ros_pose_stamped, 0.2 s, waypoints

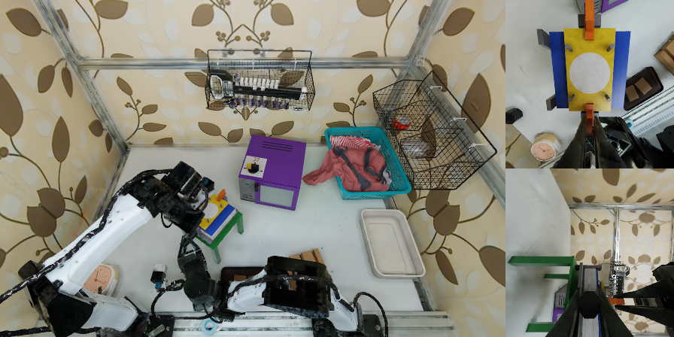R 207 166 162, 92 39 -1, 0 1 100, 20. L 241 139 216, 21 -14 -97, -59 -81 -1, 9. Camera -123 -40 907, 63 1 -78, 0 -100 -1
right_pose: {position: {x: 0.2074, y: 0.1665, z: 0.1620}, orientation: {x: 0.389, y: 0.594, z: 0.585, w: 0.392}}
right_gripper: {position: 0.0203}
left_pose: {position: {x: 0.2411, y: 0.1388, z: 0.2157}, orientation: {x: 0.943, y: -0.306, z: 0.124, w: 0.035}}
left_gripper: {position: 0.0086}

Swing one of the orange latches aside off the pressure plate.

right_pose: {position: {x: 0.2074, y: 0.1665, z: 0.1621}, orientation: {x: 0.389, y: 0.594, z: 0.585, w: 0.392}}
right_gripper: {position: 0.0115}
left_pose: {position: {x: 0.2377, y: 0.1423, z: 0.2148}, orientation: {x: 0.942, y: -0.308, z: 0.123, w: 0.038}}
left_gripper: {position: 0.0082}
